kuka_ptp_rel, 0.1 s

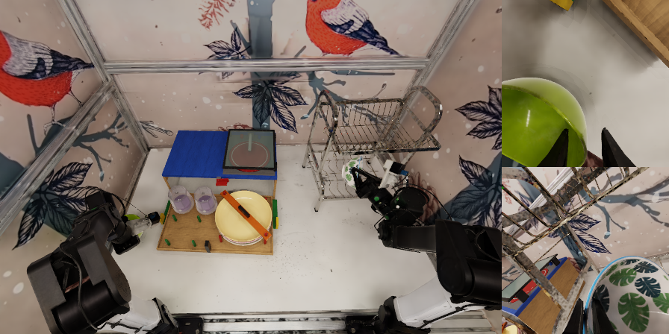R joints -12 95 29 70 -35 33, 422 -294 205, 92 39 5, 36 -78 -52, 7. L joints 33 90 53 -40 0 87, 253 470 56, 17 12 -98, -80 -57 -21, 31. Camera -48 61 797, 64 0 -77, -1 -100 -1

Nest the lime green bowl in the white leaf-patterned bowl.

R: GRIP(0.0)
L: PTP_REL {A1 0.01, A2 -0.07, A3 0.03, A4 -0.05, A5 0.00, A6 0.01}
L: GRIP(30.3)
